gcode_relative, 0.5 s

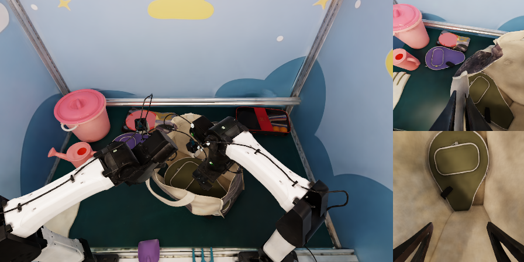R 226 -117 220, 4 5 -100, 72 -70 0, 96. L 283 88 283, 74 6 -67, 13 -99 5, 16. Camera -120 -51 879, 63 -2 -77, -2 -100 1

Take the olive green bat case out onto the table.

T1 G91 G1 X4.0 Y-3.8 Z-28.9 A-2.8 B2.8 C0.1 S97.2
T2 G91 G1 X0.0 Y0.0 Z-0.6 A0.0 B0.0 C0.0 S12.3
